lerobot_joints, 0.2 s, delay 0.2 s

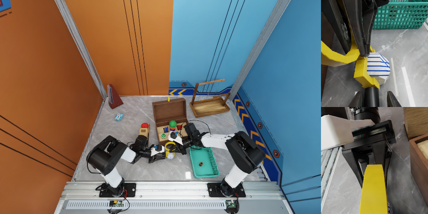R joints 34 98 45 -3 -55 -29, 206 -1 66, -20 85 -49, 94 2 -34, 10. L joints -30 96 18 35 52 36, 187 46 28, 0 -91 -41, -100 0 1, 31. Camera -127 59 879, 65 1 -76, 0 -100 -1
{"right_j1.pos": 33.7, "right_j2.pos": 97.9, "right_j3.pos": 44.5, "right_j4.pos": -3.2, "right_j5.pos": -54.9, "right_j6.pos": -29.2, "right_grip.pos": 11, "left_j1.pos": -29.8, "left_j2.pos": 95.8, "left_j3.pos": 18.1, "left_j4.pos": 35.2, "left_j5.pos": 52.5, "left_j6.pos": 36.2, "left_grip.pos": 33}

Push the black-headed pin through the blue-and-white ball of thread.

{"right_j1.pos": 33.7, "right_j2.pos": 97.7, "right_j3.pos": 44.1, "right_j4.pos": -3.7, "right_j5.pos": -54.9, "right_j6.pos": -28.9, "right_grip.pos": 0, "left_j1.pos": -27.9, "left_j2.pos": 94.1, "left_j3.pos": 17.2, "left_j4.pos": 33.2, "left_j5.pos": 53.2, "left_j6.pos": 38.1, "left_grip.pos": 34}
